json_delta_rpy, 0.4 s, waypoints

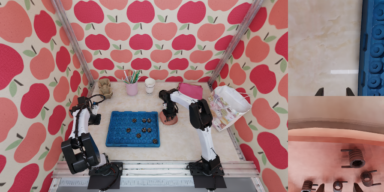R 333 -124 19, -26 -8 -96, 26 -97 1, 32. L 258 395 113, 24 0 -97, -2 -100 0, 26. Camera -128 80 875, 63 0 -78, 0 -100 0

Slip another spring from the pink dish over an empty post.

{"right": {"position": {"x": -1.4, "y": -1.5, "z": -5.6}, "rotation": {"roll": -0.1, "pitch": 0.0, "yaw": -0.1}, "grip": 0.11}, "left": {"position": {"x": -0.1, "y": -0.4, "z": -0.2}, "rotation": {"roll": 0.2, "pitch": 0.0, "yaw": 0.2}}}
